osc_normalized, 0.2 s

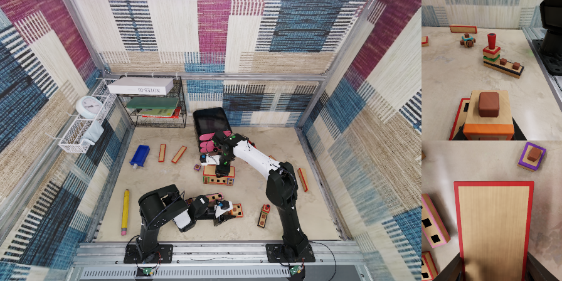R 351 -4 94, -2 24 -97, 100 -8 -4, 63. L 157 -63 46, 10 -96 -27, -99 -10 0, 31. Camera -105 47 911, 63 -1 -78, -1 -100 1

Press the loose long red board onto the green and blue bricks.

[0.053, 0.089, 0.190, 0.132, -0.098, -0.003, 0.50, 0.000, 0.000, 0.000, 0.000, 0.000, 0.000, 1.00]
